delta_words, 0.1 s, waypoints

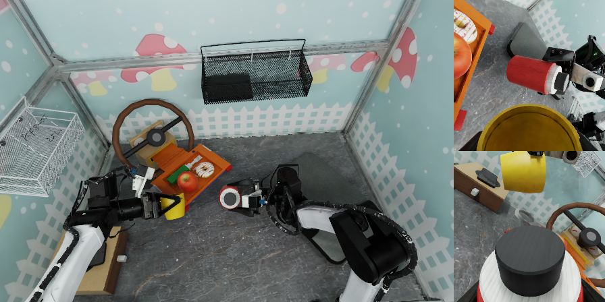R -6 687 381, -100 9 4, -2 -60 80, 70. L -184 633 343, 85 35 39, 51 -74 -44, 70. Camera 861, -3 77 64, 100 3 0

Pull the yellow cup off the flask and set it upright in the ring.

R left 14 down 35 near 9 tipnear 36 cw 4 tipleft 2 close 42 L left 84 up 4 away 57 tipaway 37 ccw 8 tipleft 15 close 41
